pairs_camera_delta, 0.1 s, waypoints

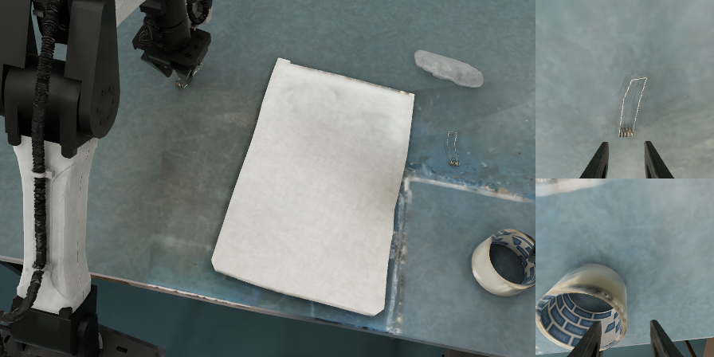R 387 112 688, -3 40 92, 94 32 -11, 44. L -147 -173 833, -4 41 91, 92 36 -12, 32. Camera 719, 4 -43 -90

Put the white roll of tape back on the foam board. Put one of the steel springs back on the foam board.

R: position x=-3 y=+11 z=+21 rotation rx=-0.7 ry=-1.1 rz=+0.6 grip=+1 | L: position x=+0 y=+9 z=+17 rotation rx=-0.9 ry=-0.9 rz=-1.2 grip=-1
